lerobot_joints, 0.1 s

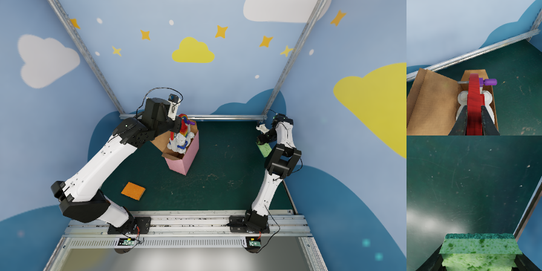R joints -23 135 129 -75 -9 -42, 460 -480 96, 19 8 -98, 33 -94 -2, 61. L joints -40 95 114 -51 -16 -7, 383 52 388, 81 -30 -51, -37 -93 -5, 14. Camera -52 -56 800, 63 -2 -78, -1 -100 2
{"right_j1.pos": -22.8, "right_j2.pos": 135.4, "right_j3.pos": 128.7, "right_j4.pos": -75.4, "right_j5.pos": -9.0, "right_j6.pos": -42.3, "right_grip.pos": 66, "left_j1.pos": -40.1, "left_j2.pos": 95.2, "left_j3.pos": 113.8, "left_j4.pos": -50.6, "left_j5.pos": -16.4, "left_j6.pos": -6.6, "left_grip.pos": 15}

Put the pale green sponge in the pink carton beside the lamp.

{"right_j1.pos": -22.8, "right_j2.pos": 135.4, "right_j3.pos": 128.7, "right_j4.pos": -75.4, "right_j5.pos": -9.0, "right_j6.pos": -42.3, "right_grip.pos": 65, "left_j1.pos": -39.9, "left_j2.pos": 92.9, "left_j3.pos": 108.2, "left_j4.pos": -46.3, "left_j5.pos": -17.4, "left_j6.pos": -7.4, "left_grip.pos": 0}
